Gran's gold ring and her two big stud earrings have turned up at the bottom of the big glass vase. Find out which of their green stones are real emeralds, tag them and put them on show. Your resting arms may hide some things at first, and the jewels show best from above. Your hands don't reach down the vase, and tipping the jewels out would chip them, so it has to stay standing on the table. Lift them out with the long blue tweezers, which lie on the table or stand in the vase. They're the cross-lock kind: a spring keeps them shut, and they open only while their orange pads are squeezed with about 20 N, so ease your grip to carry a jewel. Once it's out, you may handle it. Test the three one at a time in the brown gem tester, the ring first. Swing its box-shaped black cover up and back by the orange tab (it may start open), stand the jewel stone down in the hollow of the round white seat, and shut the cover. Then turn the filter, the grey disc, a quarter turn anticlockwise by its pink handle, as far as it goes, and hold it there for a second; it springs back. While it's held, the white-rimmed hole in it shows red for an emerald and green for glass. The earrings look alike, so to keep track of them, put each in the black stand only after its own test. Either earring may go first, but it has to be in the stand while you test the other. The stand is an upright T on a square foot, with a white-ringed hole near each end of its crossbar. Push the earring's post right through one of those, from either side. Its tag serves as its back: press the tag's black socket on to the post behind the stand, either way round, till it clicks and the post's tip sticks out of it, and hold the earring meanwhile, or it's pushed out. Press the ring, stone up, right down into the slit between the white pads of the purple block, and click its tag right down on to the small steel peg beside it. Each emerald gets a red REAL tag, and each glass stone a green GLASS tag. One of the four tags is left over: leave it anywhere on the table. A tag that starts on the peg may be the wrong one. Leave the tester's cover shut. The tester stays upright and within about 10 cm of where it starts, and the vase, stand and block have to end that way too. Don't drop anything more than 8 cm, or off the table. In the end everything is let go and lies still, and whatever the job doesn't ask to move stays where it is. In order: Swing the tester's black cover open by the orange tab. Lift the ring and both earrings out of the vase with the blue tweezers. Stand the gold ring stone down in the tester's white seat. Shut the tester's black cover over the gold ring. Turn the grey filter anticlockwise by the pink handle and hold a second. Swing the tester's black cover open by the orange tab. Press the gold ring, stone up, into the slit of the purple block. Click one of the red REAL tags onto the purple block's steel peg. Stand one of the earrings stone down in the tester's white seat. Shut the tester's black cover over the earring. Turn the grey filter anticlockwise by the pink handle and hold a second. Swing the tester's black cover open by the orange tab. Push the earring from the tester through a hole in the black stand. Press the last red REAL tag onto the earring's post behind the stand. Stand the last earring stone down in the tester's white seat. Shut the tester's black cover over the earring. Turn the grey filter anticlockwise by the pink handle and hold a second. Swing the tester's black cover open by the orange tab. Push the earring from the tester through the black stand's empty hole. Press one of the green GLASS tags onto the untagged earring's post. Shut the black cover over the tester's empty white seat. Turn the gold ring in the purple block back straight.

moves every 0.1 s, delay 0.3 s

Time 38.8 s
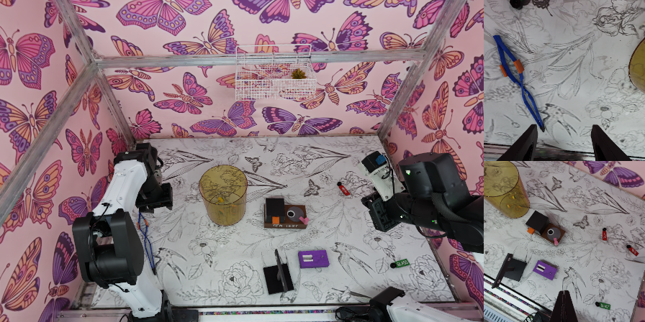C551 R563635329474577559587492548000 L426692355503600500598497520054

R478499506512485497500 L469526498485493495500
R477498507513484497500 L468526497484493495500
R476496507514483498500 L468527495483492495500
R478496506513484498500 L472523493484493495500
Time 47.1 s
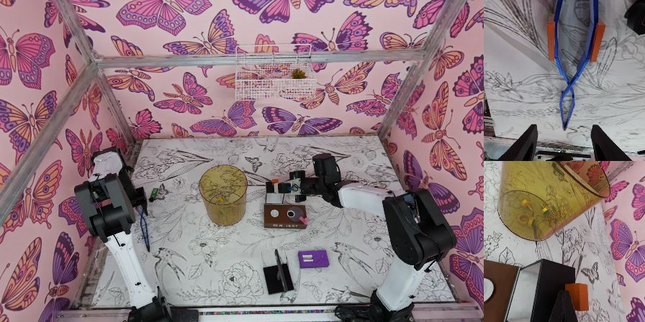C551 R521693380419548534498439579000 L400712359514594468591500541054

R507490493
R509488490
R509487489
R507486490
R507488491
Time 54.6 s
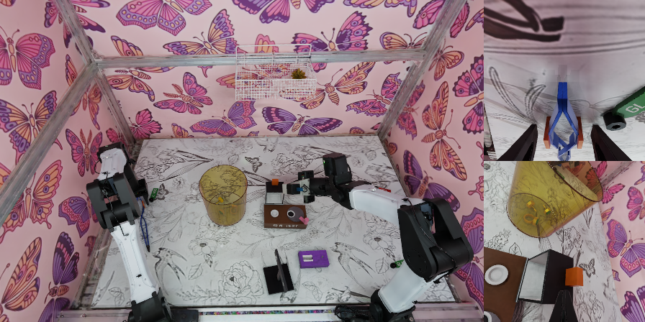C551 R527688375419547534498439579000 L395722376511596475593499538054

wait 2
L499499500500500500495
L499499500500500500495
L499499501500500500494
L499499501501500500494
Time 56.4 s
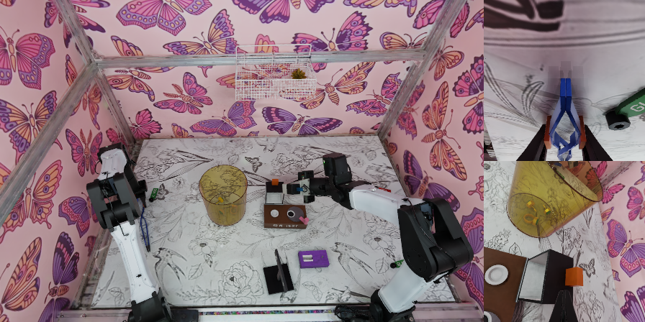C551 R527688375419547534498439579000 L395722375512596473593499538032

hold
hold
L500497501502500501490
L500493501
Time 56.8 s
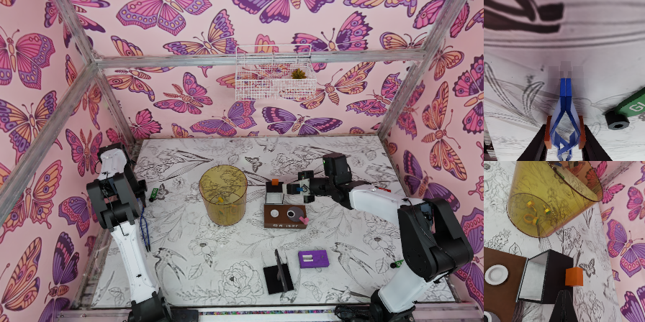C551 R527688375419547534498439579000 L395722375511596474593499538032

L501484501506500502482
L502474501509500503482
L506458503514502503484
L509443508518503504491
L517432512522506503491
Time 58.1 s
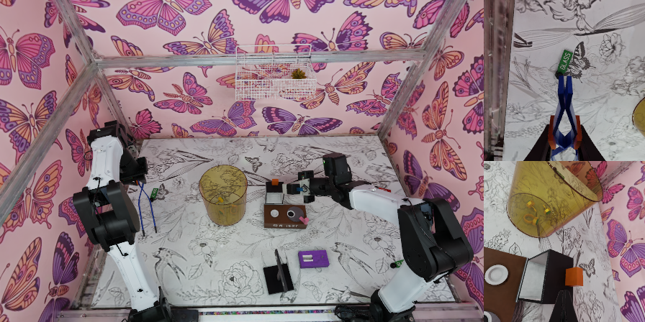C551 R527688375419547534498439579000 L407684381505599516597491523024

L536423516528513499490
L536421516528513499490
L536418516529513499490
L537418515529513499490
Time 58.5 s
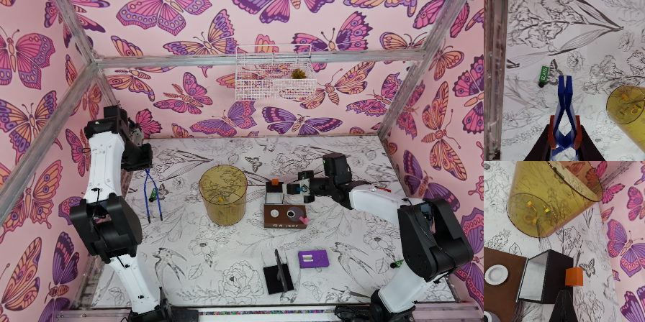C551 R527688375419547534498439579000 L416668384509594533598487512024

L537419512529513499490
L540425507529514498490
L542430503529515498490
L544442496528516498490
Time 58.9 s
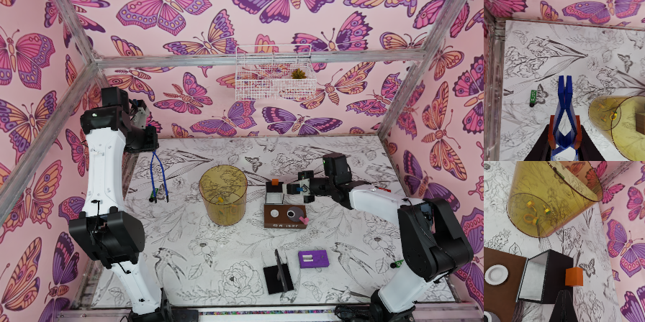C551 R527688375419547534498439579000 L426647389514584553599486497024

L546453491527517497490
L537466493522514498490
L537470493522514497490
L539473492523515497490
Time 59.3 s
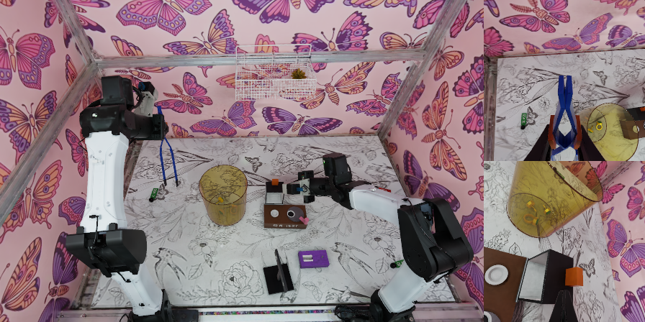C551 R527688375419547534498439579000 L437632389523571567597486482024

L538477489522514497490
L541472486524515497490
L542469486526516497490
L539471487524515497490
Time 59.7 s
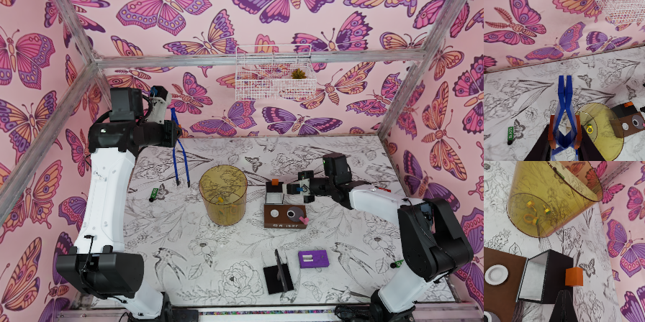C551 R527688375419547534498439579000 L448631384533563571594486469024

L540474486524515496490
L540477485525515496490
L534479486522513496490
L529485486522512496490
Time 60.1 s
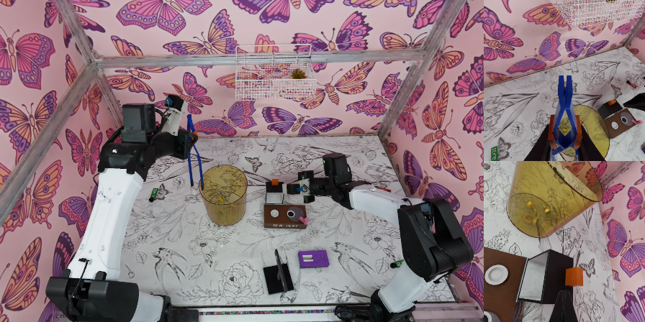C551 R527688375419547534498439579000 L460631379544552573588489455024

L525493487522511496490
L519508487519509497490
L513513489517507497490
L507509494516505497490
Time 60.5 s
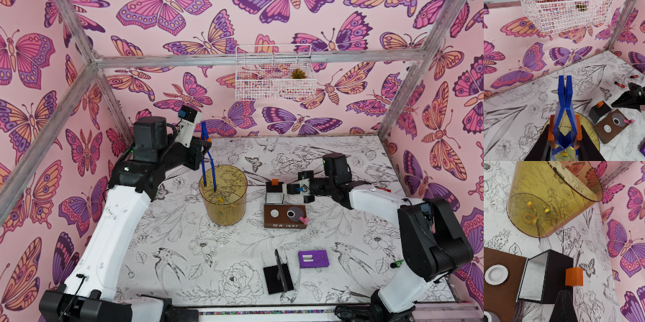C551 R527688375419547534498439579000 L470635373554542573582493443024

L504509495515504497490
L503510496515504497490
L501512495514503497490
L502512496514503498490
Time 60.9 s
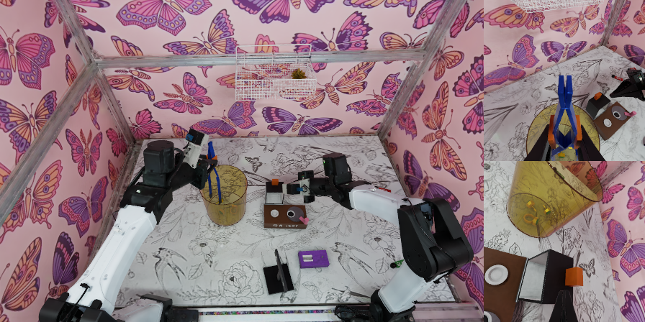C551 R527688375419547534498439579000 L472647370557540572580494440024

L501506499514503498490
L500501500514502498490
L500495501514502497490
L501494501513502498490
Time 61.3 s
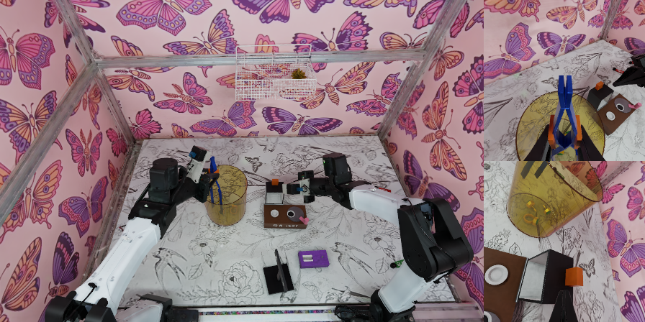C551 R527688375419547534498439579000 L472661368558540571579494439024

L501492501512502498490
L501491501511502498490
L501492501510502498490
L501494501509502498490
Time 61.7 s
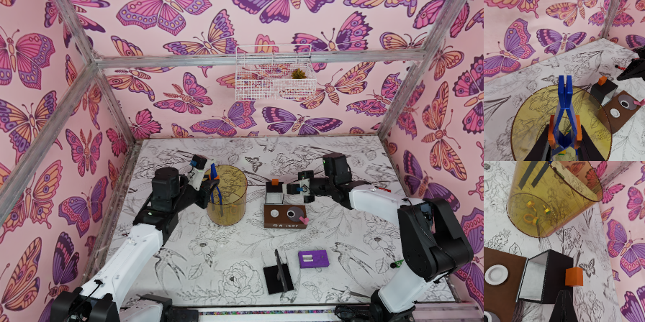C551 R527688375419547534498439579000 L472665367558538572579496439024

L501493501508502498490
L501495502508502499490
L501496502507502499490
L501496501507502499490
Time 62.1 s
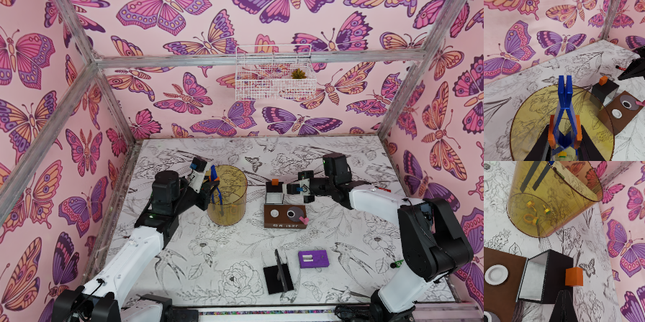C551 R527688375419547534498439579000 L472667367559535573579497438024

L501494500507502499490
L501491500508502499490
L501490501508502499490
L501490501507502499490
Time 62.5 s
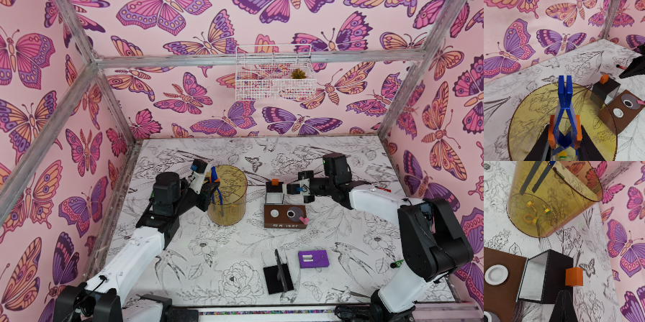C551 R527688375419547534498439579000 L472669368559535573579497438024

L501490500507502499490
L501491500506501499490
L501492500505501499490
L501492500503500499490
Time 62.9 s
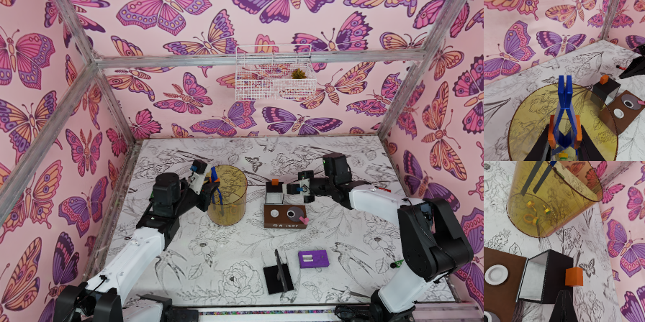C551 R527688375419547534498439579000 L472668368559534573578498438024

L500493500
L500496500
L500497500
L500498500
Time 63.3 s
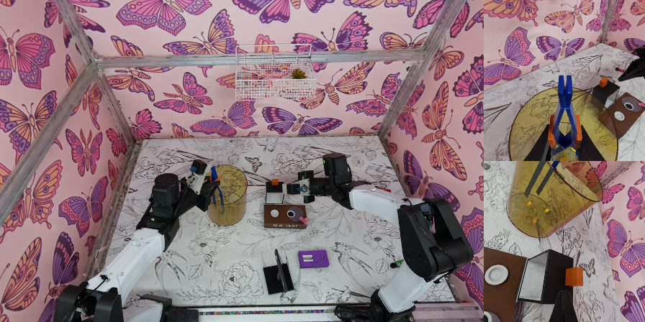C551 R527688375419547534498439579000 L473667368560531574578500437024

hold
hold
hold
hold
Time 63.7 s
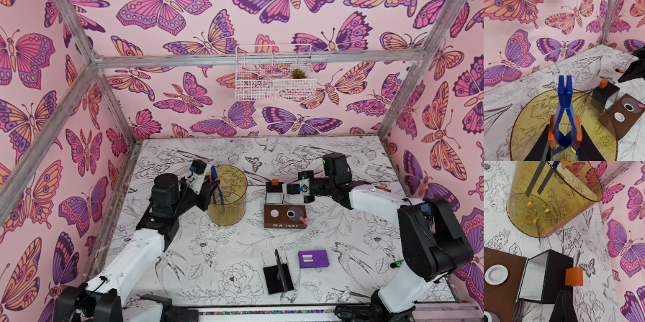C551 R527688375419547534498439579000 L473666368560530574578500437024

L500502501
L501504501
L502509502501499499490
L503513504
L502514504
L503515504
L503513503
L502514502
L502516502
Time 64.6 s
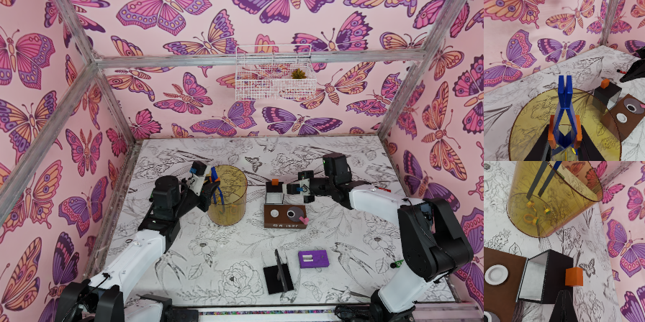C551 R527688375419547534498439579000 L473668368560528575578501438024

L502517501
L502515501
L501514501
L501512501
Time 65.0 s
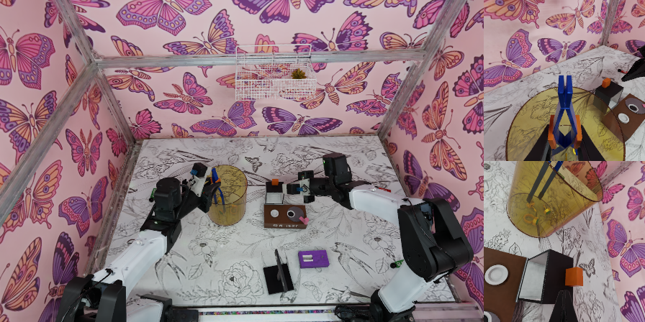C551 R527688375419547534498439579000 L473671369560527575578501438024

L501511501
L501510500
L501509500
L501509500
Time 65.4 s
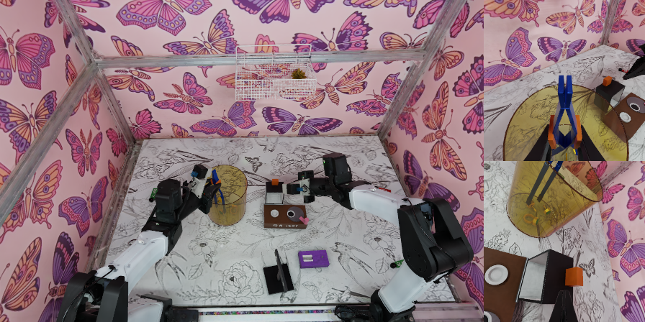C551 R527688375419547534498439579000 L473672369560527575578501438024

L501509500
L501506500
L501502500
hold
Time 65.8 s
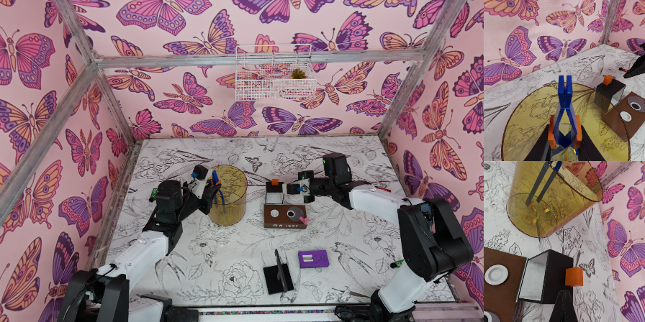C551 R527688375419547534498439579000 L473673369560528575578501438024

L500499500500500500509
hold
hold
L500500500500500500509
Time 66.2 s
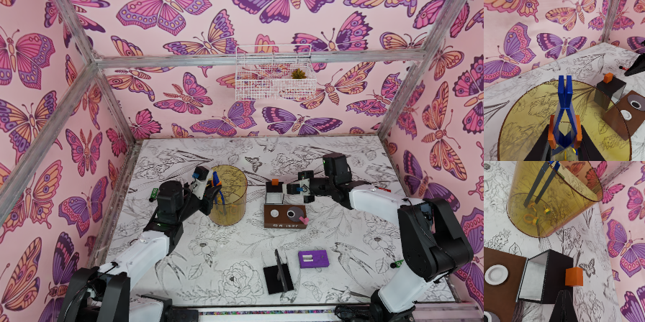C551 R527688375419547534498439579000 L473674369559529575578500438024

hold
hold
hold
hold
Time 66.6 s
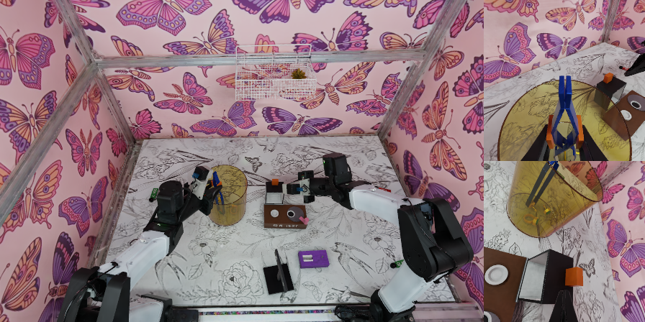C551 R527688375419547534498439579000 L473674369559529575578500438028

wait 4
L500498500
L500497500
L500490500
L500484500
L500470500
L500456500
L501441501502500500509
L501436501
L502435501
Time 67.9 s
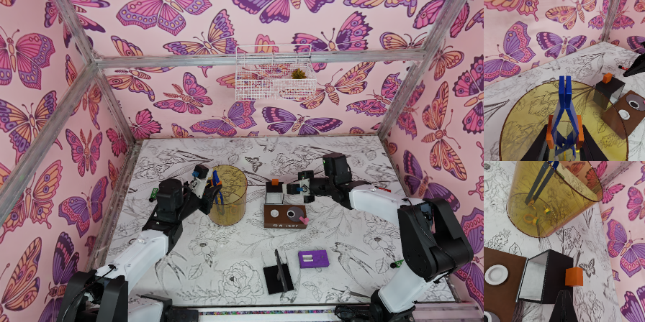C551 R527688375419547534498439579000 L473672369559530575578499438028

L502437500
L502439498496500501500
L501442497495500501500
L495452491494503501500
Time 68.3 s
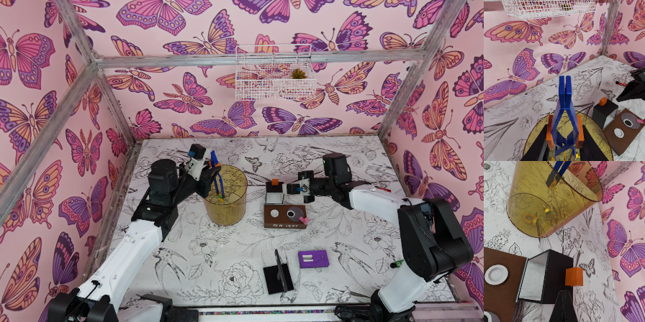C551 R527688375419547534498439579000 L474650371560525576578502438028

L489462485493505502500
L482477474493509502500
L477484467494512502500
L480490464495513502500
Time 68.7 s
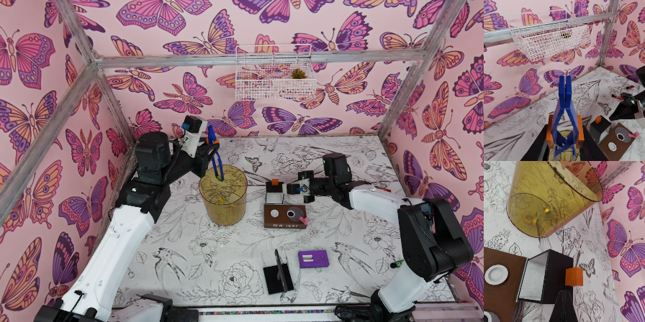C551 R527688375419547534498439579000 L474627371561524576578503437028

L484491456497516501500
L487490449500519501500
L490492452501518500500
L497501451501519500500
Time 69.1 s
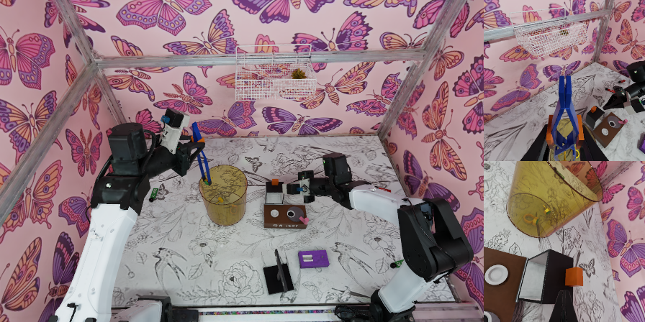C551 R527688375419547534498439579000 L465623366564529571575500433028

L503511451501520500500
L505511459501516499500
L511522463500514499500
L515529467500513498500
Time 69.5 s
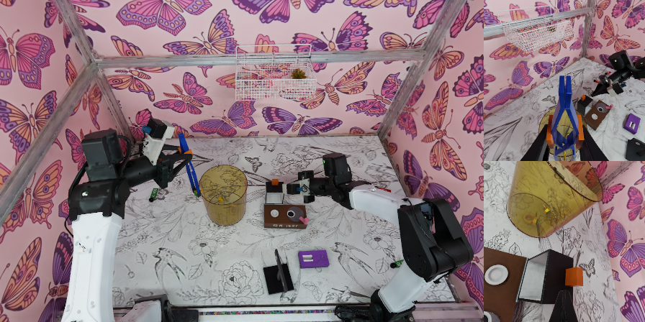C551 R527688375419547534498439579000 L459623354573530562565500424028

L516534469500512498500
L516533471501511498500
L518530473503511498500
L519530474504511498500
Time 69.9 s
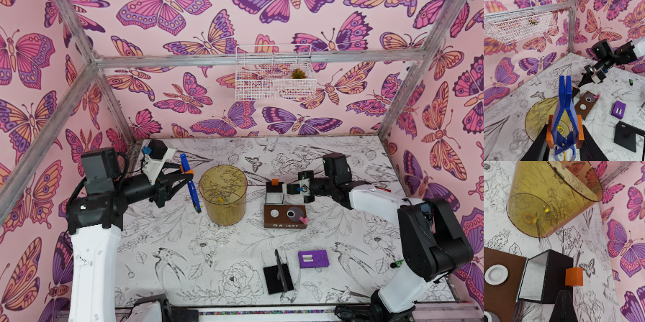C551 R527688375419547534498439579000 L462633345578531554557498418028

L514517481504509498500
L513517482504508499500
L514519481504509498500
L517530476503510498500
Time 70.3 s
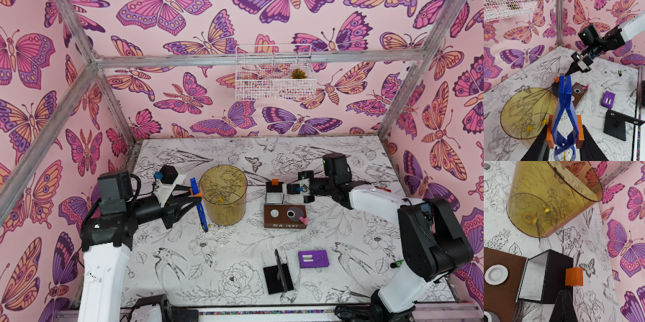C551 R527688375419547534498439579000 L466645338582532548551497414028

L513520481503508498500
L512519483503508498500
L512521484504508498500
L513526482503508498500
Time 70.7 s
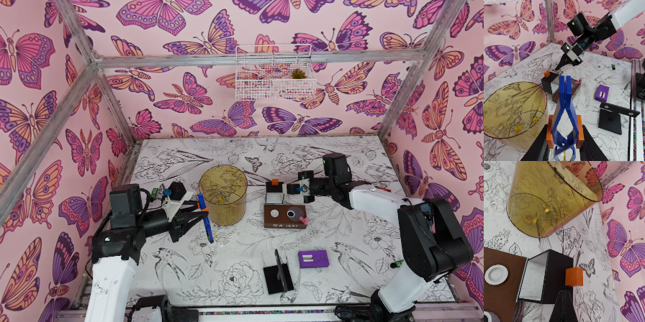C551 R527688375419547534498439579000 L469653333584531543547497412028

L511525483502507498500
L509519488503506498500
L507517491503505498500
L506511493502504498500
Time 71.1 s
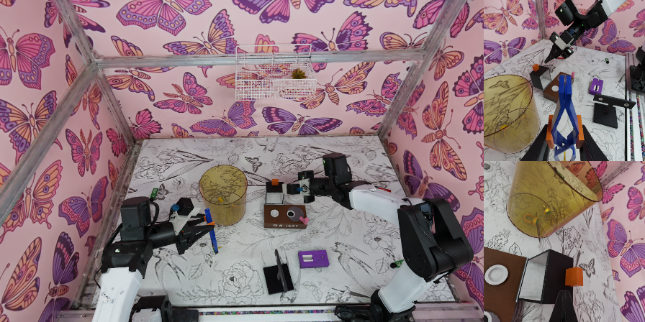C551 R527688375419547534498439579000 L473663329587531539542498409028

L504508494502503498500
L503506496502502498500
L502508496
L502506496
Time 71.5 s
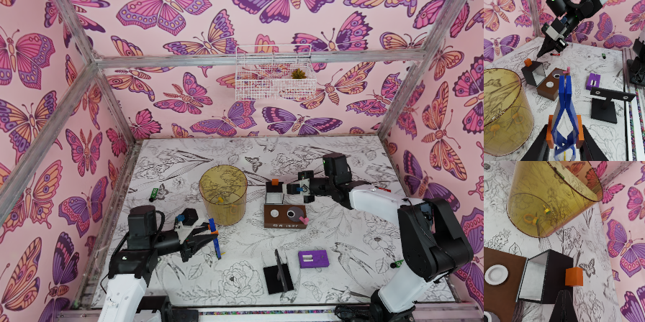C551 R527688375419547534497439579000 L474669327588531537539499408028

L502505496
L502505496
L502505496
L502504496
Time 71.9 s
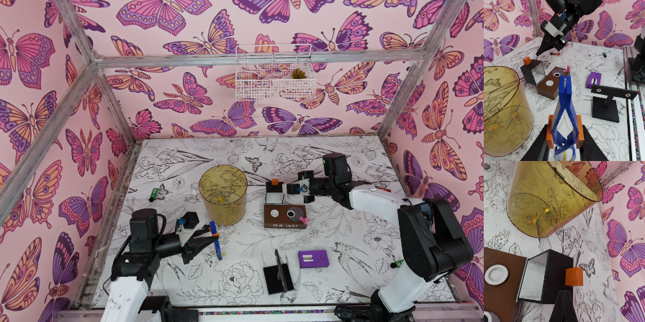C551 R527688375419547534497439579000 L474672326588530537539500408028

L502503496
L502503496
L502502496
L502500496
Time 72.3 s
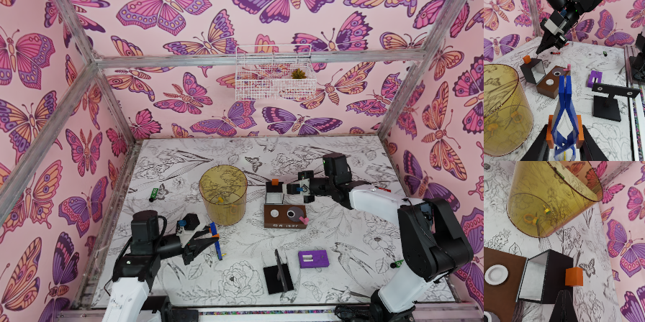C551 R527688375419547534497439579000 L474674327588530537539501408028

L502500495
L502500495499502499500
L502500495498502499500
L502500495498502499500
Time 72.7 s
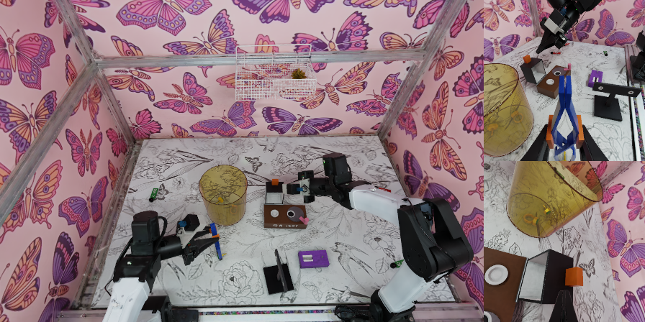C551 R527688375419547534497439579000 L474675327588529537539502408028

L501500496
L501499496
L501499497
hold
hold
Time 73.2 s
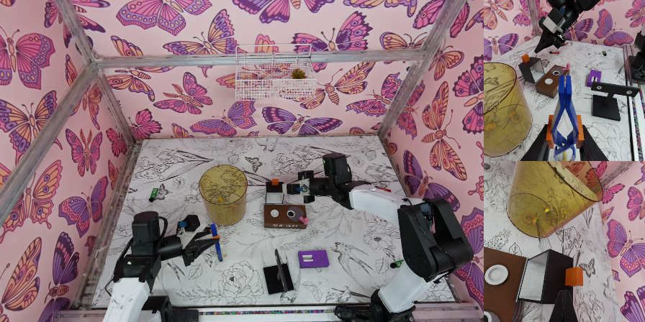C551 R527688375419547534497439579000 L475675326588529536538500408028

hold
hold
hold
hold
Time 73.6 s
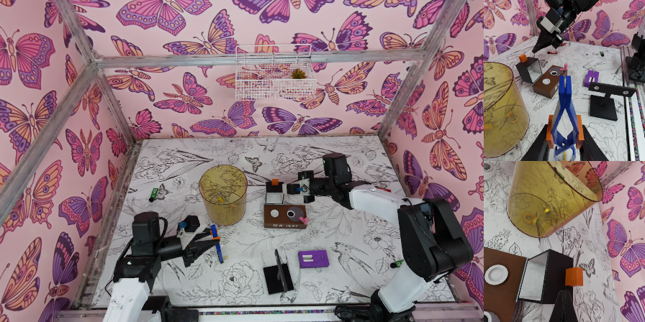C551 R527688375419547534497439579000 L475675325589529535537499407028

L500499501501500500490
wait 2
L500498501501500500484
L500497501501500500491
L500496501501500500484
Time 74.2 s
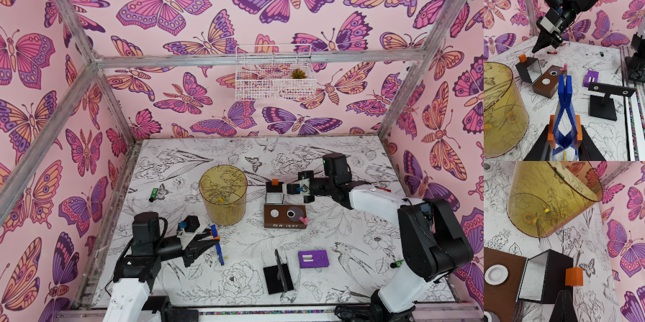C551 R527688375419547534497439579000 L475675325589529535537499407025

L500489501501500500491
L500483501501500500491
L500470504501499500491
L500462506
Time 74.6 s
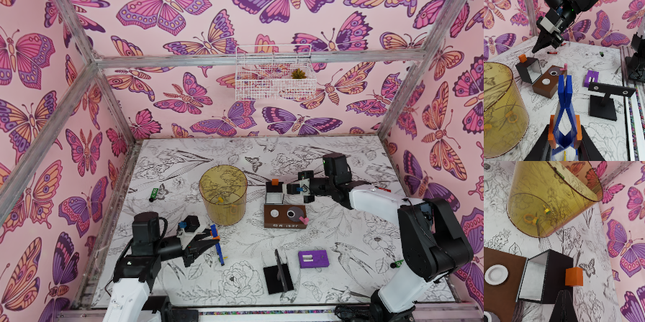C551 R527688375419547534497439579000 L475675325589529535537499407024

L500452512499497500490
L499447516497495500490
L499447523495492500490
L498446528494490500490
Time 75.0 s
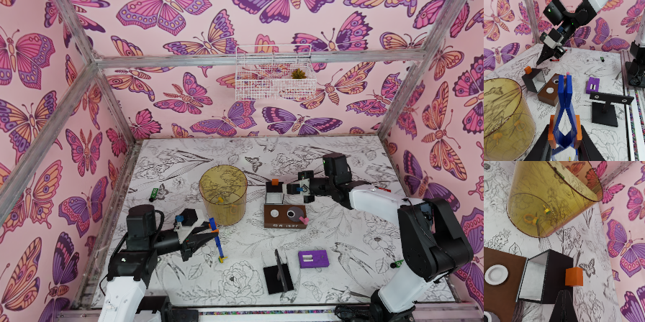C551 R527688375419547534497439579000 L475663327589527537537504407024

L497445531494489500490
L497443533494488500490
L496443533494488501490
L496444533494487501490
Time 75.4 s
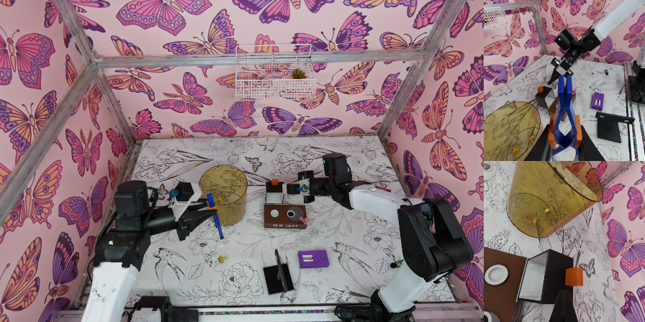C551 R527688375419547534497439579000 L476642333588525540540506409024

L496452535494486501490
L496460537494486500490
L495482544493485500490
L494498550493483500490
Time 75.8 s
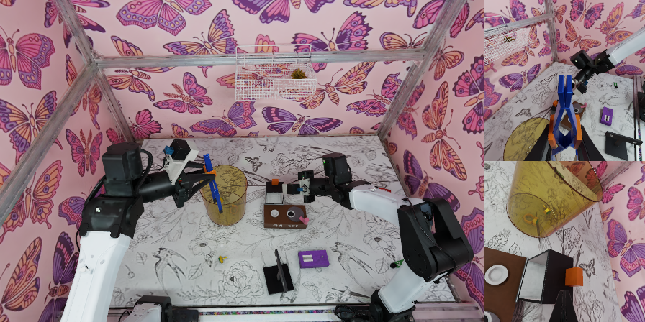C551 R527688375419547534497439579000 L476621344585525547547505412024

L495508540494486500490
L495512540498486500490
L494512541502486500490
L495518547503485500490
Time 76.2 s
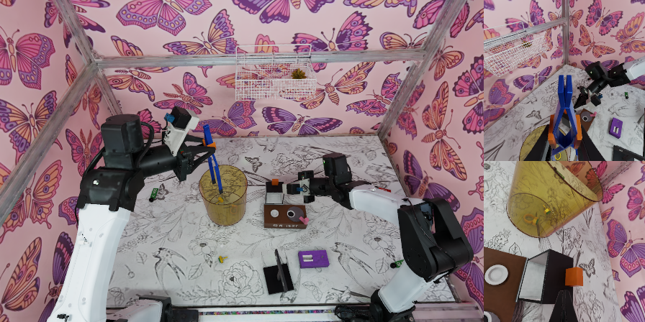C551 R527688375419547534497439579000 L476615356579529554557499418024

L495530548501486500490
L494535547501486500490
L493534541502487499490
L492533534504490499490
